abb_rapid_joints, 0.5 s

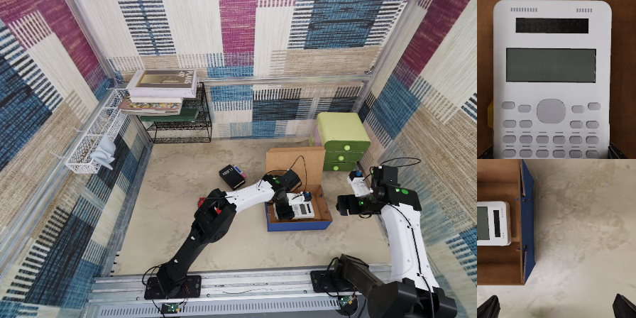R joints -20 59 59 -69 -7 -18, 211 -361 179, 35 0 -94, 0 -100 0, 93. L joints -56 136 112 -46 11 31, 276 -161 38, 2 -40 -92, -100 -2 -1, 79. Camera -109 46 883, 63 0 -78, -3 -100 -3
T_ROB_R: MoveAbsJ [-19.5,59.2,59.0,-69.0,-7.3,-18.3], vmax, fine, tool0;
T_ROB_R: g_MoveTo 93.4;
T_ROB_L: MoveAbsJ [-55.7,135.7,112.5,-45.9,11.0,31.3], vmax, fine, tool0;
T_ROB_L: g_MoveTo 79.0;

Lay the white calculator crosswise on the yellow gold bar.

T_ROB_R: g_MoveTo 93.7;
T_ROB_L: MoveAbsJ [-56.0,137.4,111.1,-43.9,11.8,31.2], vmax, fine, tool0;
T_ROB_L: g_MoveTo 37.8;
